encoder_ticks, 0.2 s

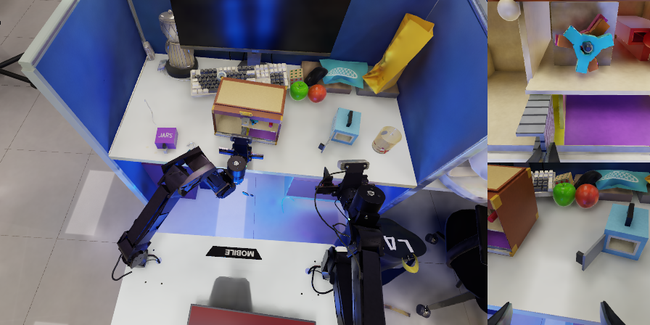R joints -7 26 24 -16 -15 -3, 264 -295 198, 93 12 -33, 12 -99 -2, 56. L joints -46 141 65 71 -39 -2, 462 -6 43, 99 -11 -8, -11 -99 1, 3. Camera -118 -21 908, 48 1 -88, 6 -100 2
1968,2348,2318,1871,1878,2009,56,1519,3647,2784,2855,1600,2029,3

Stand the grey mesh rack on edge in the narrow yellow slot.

1968,2348,2318,1871,1878,2009,58,1527,3654,2803,2842,1613,2031,0
